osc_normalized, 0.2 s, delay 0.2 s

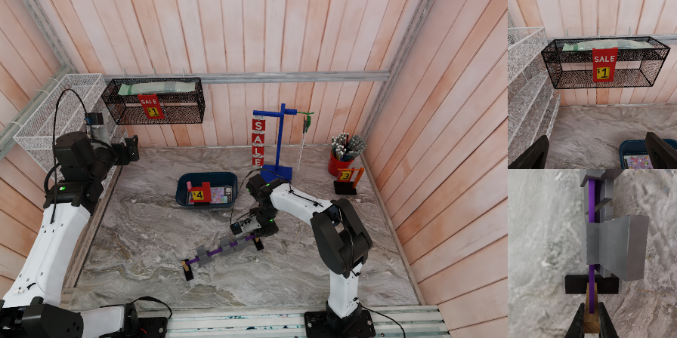R 276 -74 63, -10 24 -97, 93 37 0, 12. L 427 320 389, 97 0 -25, 0 -100 0, 90. Camera -114 -51 893, 64 -2 -77, -3 -100 0

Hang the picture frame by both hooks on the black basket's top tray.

[-0.002, 0.005, 0.002, 0.012, 0.009, 0.008, 0.18, 0.000, 0.000, 0.000, 0.000, 0.000, 0.000, -0.99]
